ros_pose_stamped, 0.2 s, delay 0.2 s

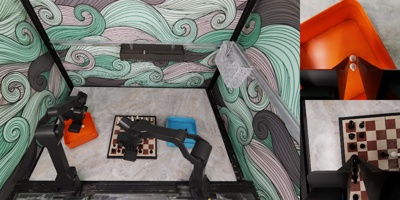R 192 46 83, 3 33 -94, 100 -9 0, 10. L 362 390 39, 0 34 -94, 100 0 -1, 17. Camera -140 -52 867, 65 -2 -76, 0 -100 2
right_pose: {position: {x: 0.1922, y: 0.0456, z: 0.0833}, orientation: {x: -0.727, y: -0.665, z: -0.125, w: 0.116}}
right_gripper: {position: 0.0101}
left_pose: {position: {x: 0.3618, y: 0.3903, z: 0.0388}, orientation: {x: -0.698, y: -0.695, z: -0.119, w: 0.123}}
left_gripper: {position: 0.0173}

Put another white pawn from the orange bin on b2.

right_pose: {position: {x: 0.1928, y: 0.0454, z: 0.0516}, orientation: {x: -0.725, y: -0.668, z: -0.125, w: 0.115}}
right_gripper: {position: 0.0030}
left_pose: {position: {x: 0.3617, y: 0.3903, z: 0.0271}, orientation: {x: -0.698, y: -0.695, z: -0.118, w: 0.123}}
left_gripper: {position: 0.0000}
